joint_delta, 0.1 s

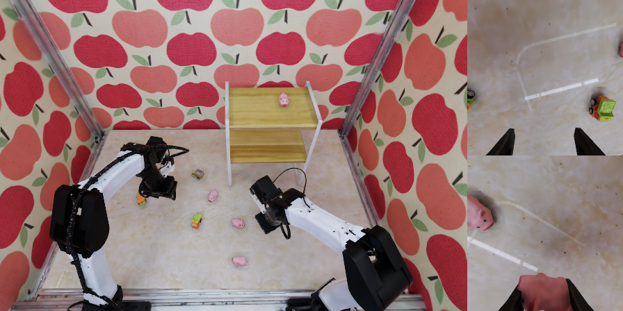R joints 32 84 53 -45 8 0, 260 -170 75, 27 0 -96, 49 -86 14, 39. L joints -14 110 88 -65 7 -2, 354 195 91, 0 -13 -99, -22 -97 13, 61. Camera -110 -40 890, 63 -1 -78, -2 -100 0

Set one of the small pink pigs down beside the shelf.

R418544560399442345496 L532494532471467435501
